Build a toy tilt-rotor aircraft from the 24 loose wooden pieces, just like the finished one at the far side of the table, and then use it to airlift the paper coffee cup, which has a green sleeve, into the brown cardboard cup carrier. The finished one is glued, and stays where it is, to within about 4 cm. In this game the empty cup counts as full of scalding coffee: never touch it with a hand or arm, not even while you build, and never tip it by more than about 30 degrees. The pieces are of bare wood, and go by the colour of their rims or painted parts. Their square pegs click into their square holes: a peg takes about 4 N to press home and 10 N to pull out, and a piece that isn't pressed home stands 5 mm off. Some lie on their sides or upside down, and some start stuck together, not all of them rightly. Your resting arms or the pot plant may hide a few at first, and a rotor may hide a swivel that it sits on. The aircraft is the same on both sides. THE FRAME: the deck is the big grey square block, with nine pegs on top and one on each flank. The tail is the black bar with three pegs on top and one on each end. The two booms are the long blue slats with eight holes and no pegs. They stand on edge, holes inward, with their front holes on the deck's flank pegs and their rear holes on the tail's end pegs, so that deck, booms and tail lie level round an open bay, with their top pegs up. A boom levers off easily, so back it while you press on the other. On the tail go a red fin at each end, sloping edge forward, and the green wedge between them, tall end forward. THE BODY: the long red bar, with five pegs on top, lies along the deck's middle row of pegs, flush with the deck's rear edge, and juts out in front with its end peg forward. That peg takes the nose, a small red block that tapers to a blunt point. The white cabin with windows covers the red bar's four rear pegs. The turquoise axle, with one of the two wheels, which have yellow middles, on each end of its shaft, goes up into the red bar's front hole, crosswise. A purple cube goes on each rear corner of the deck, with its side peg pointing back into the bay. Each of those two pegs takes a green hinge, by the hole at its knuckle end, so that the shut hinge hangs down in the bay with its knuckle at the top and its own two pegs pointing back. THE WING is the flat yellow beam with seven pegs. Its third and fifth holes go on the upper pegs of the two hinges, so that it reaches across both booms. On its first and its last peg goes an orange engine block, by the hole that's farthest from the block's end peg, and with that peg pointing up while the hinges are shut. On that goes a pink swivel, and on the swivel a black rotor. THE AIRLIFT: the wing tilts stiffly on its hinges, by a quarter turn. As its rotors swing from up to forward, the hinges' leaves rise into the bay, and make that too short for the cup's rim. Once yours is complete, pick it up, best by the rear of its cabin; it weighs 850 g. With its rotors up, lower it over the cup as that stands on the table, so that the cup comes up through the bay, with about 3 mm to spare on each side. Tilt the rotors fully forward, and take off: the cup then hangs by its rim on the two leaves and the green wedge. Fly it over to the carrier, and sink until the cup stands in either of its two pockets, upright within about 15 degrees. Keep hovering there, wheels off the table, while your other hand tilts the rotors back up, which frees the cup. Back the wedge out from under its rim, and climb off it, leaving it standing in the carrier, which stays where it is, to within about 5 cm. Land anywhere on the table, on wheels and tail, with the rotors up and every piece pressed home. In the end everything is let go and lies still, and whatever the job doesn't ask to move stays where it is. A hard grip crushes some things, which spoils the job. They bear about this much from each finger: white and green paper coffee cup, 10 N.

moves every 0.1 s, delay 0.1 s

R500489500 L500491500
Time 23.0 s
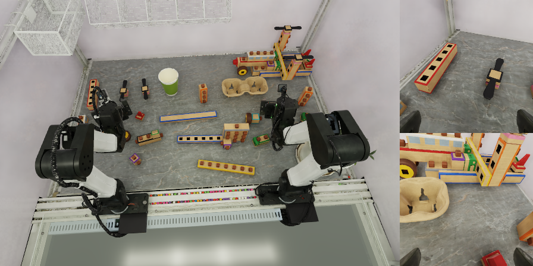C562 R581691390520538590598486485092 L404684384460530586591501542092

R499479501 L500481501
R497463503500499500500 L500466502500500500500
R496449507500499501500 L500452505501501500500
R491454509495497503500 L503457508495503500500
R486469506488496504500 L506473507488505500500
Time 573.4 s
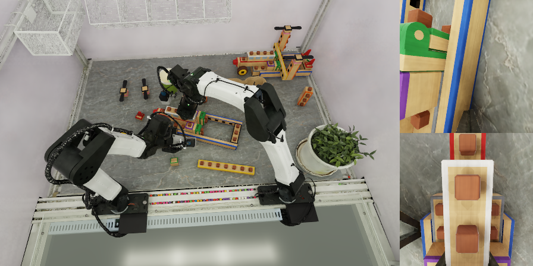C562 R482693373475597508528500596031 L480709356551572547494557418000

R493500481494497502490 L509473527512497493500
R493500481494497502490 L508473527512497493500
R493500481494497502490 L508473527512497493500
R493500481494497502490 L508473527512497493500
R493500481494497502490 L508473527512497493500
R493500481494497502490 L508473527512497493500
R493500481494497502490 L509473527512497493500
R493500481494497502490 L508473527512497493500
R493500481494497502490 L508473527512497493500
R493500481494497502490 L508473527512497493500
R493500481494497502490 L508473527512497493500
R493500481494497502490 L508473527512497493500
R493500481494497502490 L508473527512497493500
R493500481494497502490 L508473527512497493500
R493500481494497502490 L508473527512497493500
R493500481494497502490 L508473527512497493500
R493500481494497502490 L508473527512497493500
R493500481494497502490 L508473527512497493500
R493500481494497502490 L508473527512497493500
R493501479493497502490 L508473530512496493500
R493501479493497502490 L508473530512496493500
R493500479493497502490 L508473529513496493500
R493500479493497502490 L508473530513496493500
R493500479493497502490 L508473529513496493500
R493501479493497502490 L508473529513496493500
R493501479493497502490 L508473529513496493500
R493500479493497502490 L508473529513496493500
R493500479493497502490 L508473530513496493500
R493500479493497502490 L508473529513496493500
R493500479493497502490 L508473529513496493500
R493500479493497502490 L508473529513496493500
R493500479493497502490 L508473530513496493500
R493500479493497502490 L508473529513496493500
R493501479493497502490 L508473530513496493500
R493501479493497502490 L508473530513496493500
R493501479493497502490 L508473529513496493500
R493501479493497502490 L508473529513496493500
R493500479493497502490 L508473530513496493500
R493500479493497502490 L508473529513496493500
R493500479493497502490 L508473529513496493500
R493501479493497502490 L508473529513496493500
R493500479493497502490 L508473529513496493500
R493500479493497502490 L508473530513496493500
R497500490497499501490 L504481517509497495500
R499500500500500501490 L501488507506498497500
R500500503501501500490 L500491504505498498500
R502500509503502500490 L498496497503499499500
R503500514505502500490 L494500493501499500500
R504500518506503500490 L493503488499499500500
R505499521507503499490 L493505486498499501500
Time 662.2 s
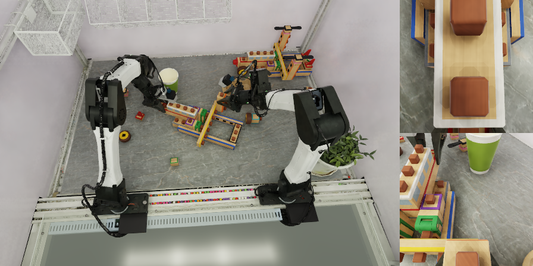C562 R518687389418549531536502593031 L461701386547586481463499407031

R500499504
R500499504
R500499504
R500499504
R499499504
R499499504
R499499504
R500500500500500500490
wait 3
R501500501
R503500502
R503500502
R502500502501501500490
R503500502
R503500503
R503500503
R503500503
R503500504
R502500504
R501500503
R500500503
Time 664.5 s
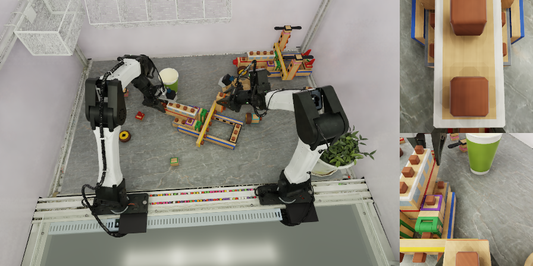C562 R518688389418549531536502593031 L461701386547586481463499407031

R500499503
R500500500
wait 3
R504499500
R506498500501501499490
R505498499
R506498499
R507498500
R505499499
R503499497
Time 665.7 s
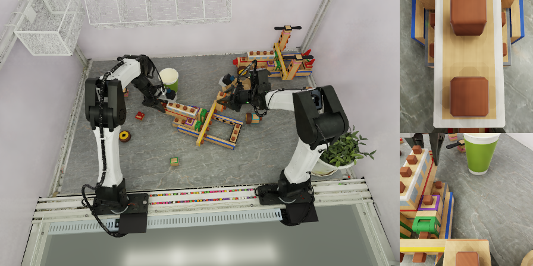C562 R518687390419548532537501593031 L461701386547586481463499407031

R501499497
R500500497
R499500497
R498500497
R499500497
R499500498
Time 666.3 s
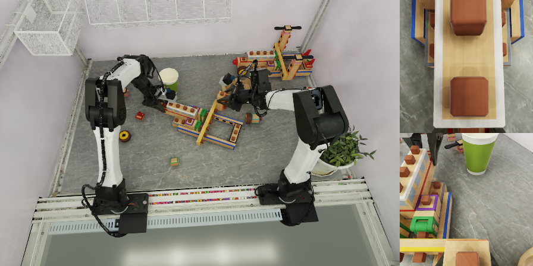C562 R519687391419549533538501593031 L461701386547586481463499407031

R500500498
R500500498
R500500498
R500500498
R500500498
R500500498
R500500498
hold
R500500498
R500500498
R500500498
R500500498
R500500498
R500500498
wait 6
R500499498
R499499499499499500490
R499499499
R499499499
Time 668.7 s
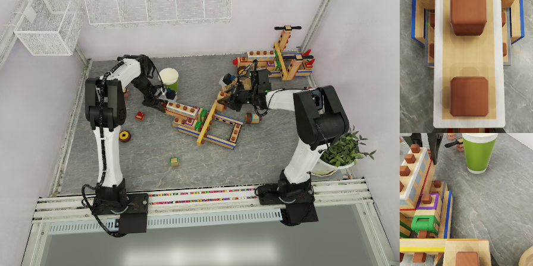C562 R519687390419550532538502593031 L461701386547586481463499407031

R499499499
R499499499
R499499499
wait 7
R499499500
R499498500
R498499500
R498499500
R498499501
R498499501
R497499501
R498499502
R498499502
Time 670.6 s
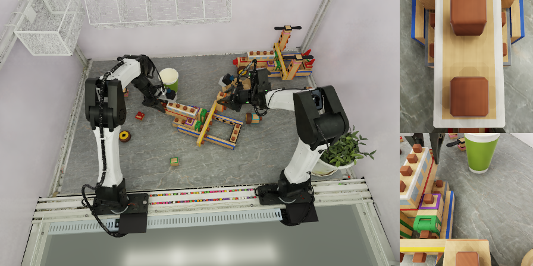C562 R518687390419550531537502593031 L461701386547586481463499407031

R499499503
R499499503
R499499504
R499499504
R500499504
R500499504
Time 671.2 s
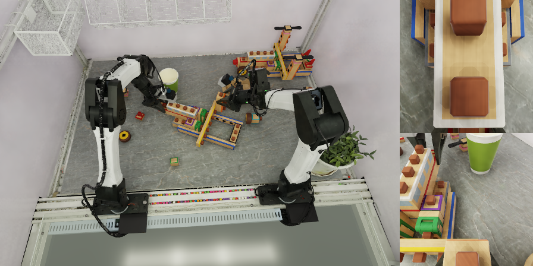C562 R518687389419550530536502593031 L461701386547586481463499407031

R500500504
R500500504
R500499504
R500500500500500500490
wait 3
R503500500
R506499500501501500490
R508499501
R508499500
R507499500
R506500500
R503500500
hold
R501500500
hold
R501500500
hold
hold
R502501500
R502501500
R502501500
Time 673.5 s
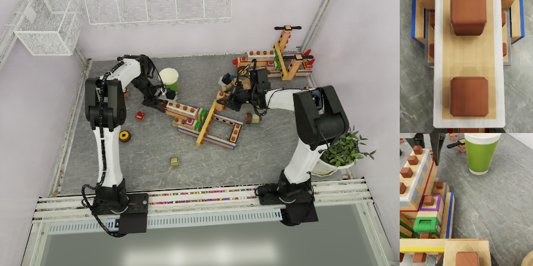C562 R518687390419549531537501593031 L461701386547586481463499407031

R501501499
R501502499
R500502499
R500502499
R500502498
R500502499
R500501499
R500502499
R500502499
R500502499
R501501499
R501501499
R500501499
hold
hold
R500501499
R500501499
hold
R500501499
R500501499
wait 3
R501501500
R502501502
R502502502
R502502502
R503502503
R502501503
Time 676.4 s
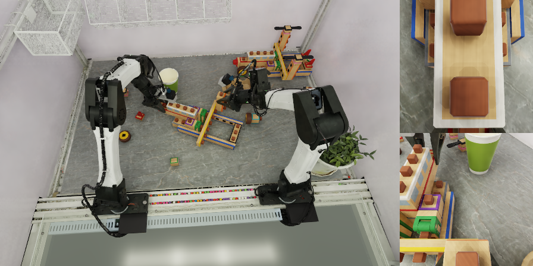C562 R518687390419549531536501593031 L461701386547586481463499407031

R501501502
R500501502
R500500502
R499501502
R499500502
R499500503
R500500503
R500500503
R500501503
R500500503
R500500503
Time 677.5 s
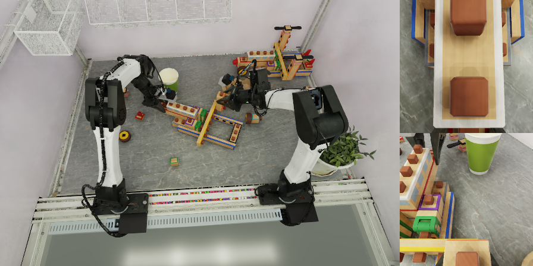C562 R518687390418549531536501593031 L461701386547586481463499407031

R500500502
R500500502
R501500502
R500500500
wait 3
R501500501
hold
hold
R501499501500502500490
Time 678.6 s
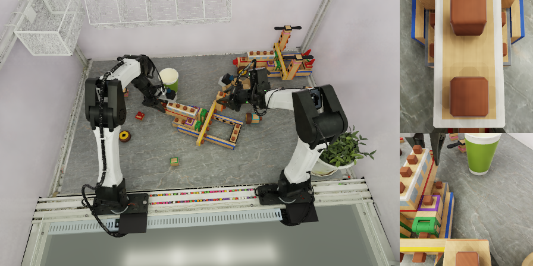C562 R518688390418549531536502593031 L461701386547586481463499407031

R501499502
R501499502
R500499502
R500499502
R500499503
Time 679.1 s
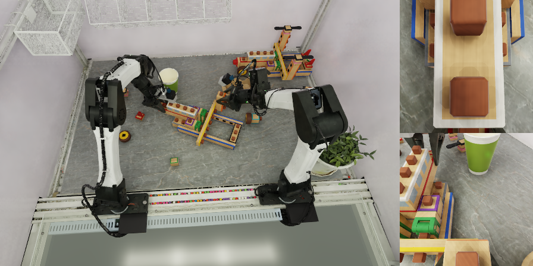C562 R518688390418549531537502593031 L461701386547586481463499407031

R499499503
R499499503
R499499503
R499499503
R499499503
R499499503
R499499502
R500500500500500500490
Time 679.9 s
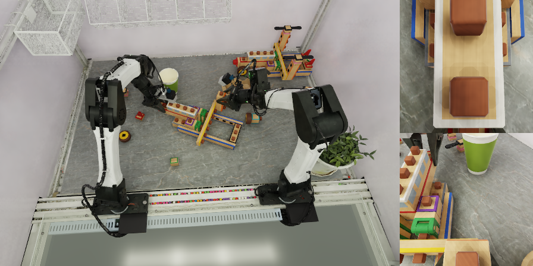C562 R518688391419549531538503593031 L461701386547586481463499407031

hold
hold
hold
R500499499
R499498499501500500490
R499497498
R499497498
R500496499
R501496500
R499497499
R498497498
R498497498
R498497498
R500500500500500500490
hold
R501499499
hold
R500499498
R500499497499499501490
R499498497
R498498496499498502490
R498498495499498502490
R498498495498498502490
R497498495498498502490
R497498495498498502490
R497498495499498502490
R498498496
R498499496
R498499497499499501490
R498499497
R498499497
R498499497
R498499497
R498499497
R499499497
R499500497
R499500497
R499499497
R499500497
R499500498
R499500498
R499500497
R499500498
R499500498
R499499498
R499500498
R499500498
R499500498
R499500498
R499500498
R499499498
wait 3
R500499500
R501498500502500499490
R501498500
R501497500503500499490
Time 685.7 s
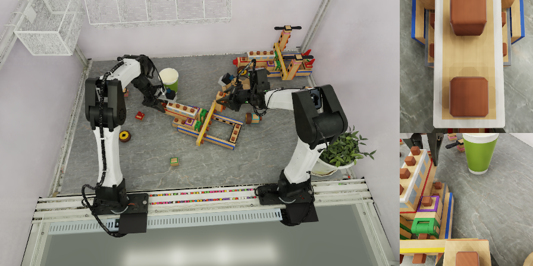C562 R518688390419549531538504593031 L461701386547586480463499407032

R501497501504500498490
R500497501504500498490
R500497502504500498490
R500497502504500498490
R500497503504500498490
R499497503504500498490
R499497503503501498490
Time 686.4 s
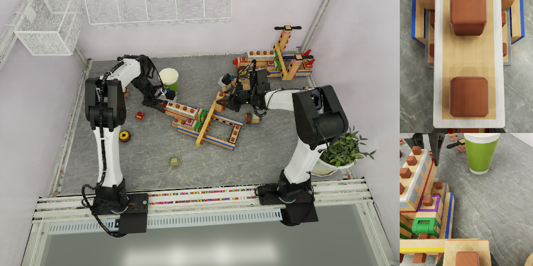C562 R517688390419549531537503593031 L461701386546586480462499407032

R499498504
R500498504
R502499504
R502499504
R502499504
R502499503
R502499503
R502499503
R502499503
R502499503
R502499503
R502499503
R502499503
R501499503
R501499503
R501499503
R501499503
R501499502
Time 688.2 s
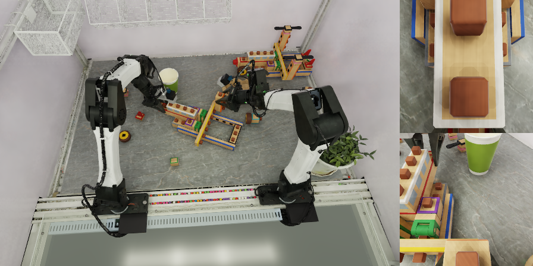C562 R517687390419550532538501593031 L461701386547586480462499407032

R501499502
R501499502
R501499502
R501499502
hold
hold
hold
hold
R500499500
R501500500500500501490
R501501499
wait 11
R500501499500500501515
R500501499500500501515
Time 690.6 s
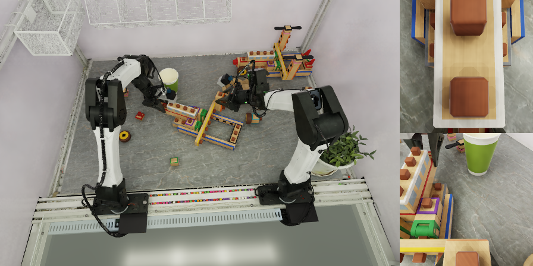C562 R517687390419548533538500593038 L461701386547586481463499407032

R500501499499500500514
R502506497497501498500
R503508496496501498500
R503508496496501498500
R503508496496501498500
